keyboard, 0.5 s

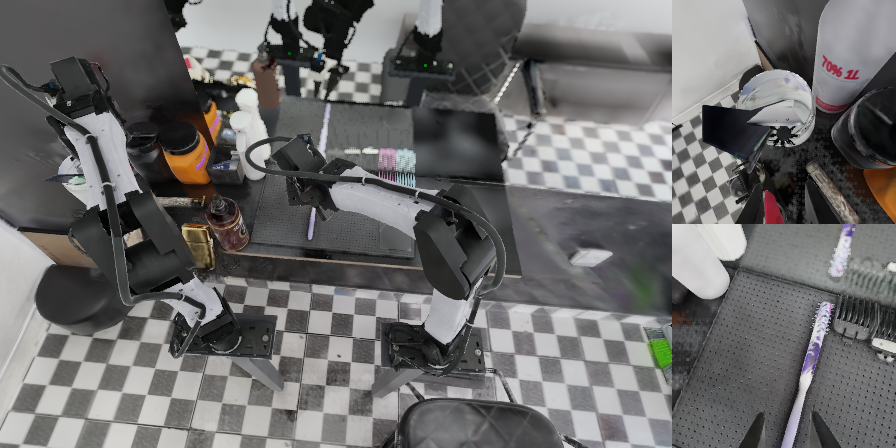R -55 707 496, -15 80 59, 98 4 20, 24. L -486 584 500, -61 73 32, 58 13 80, 23. Camera 831, 2 87 49, 100 -2 0

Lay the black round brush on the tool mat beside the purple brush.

L> a4 f11 w4 k1 q1 l1
